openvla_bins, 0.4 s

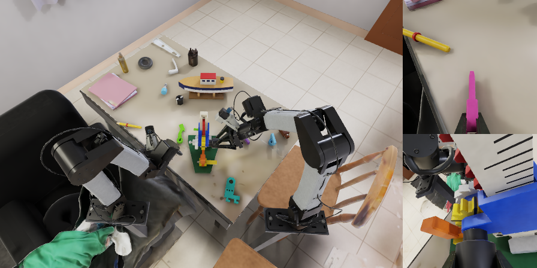R 59 32 883, -88 38 27, 3 -53 85, 36. L -198 41 962, -26 -41 87, 96 -21 19, 9. Camera 857, -1 -53 -85

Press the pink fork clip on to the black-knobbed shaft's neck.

128 128 128 128 128 128 0 174 112 90 106 148 142 0
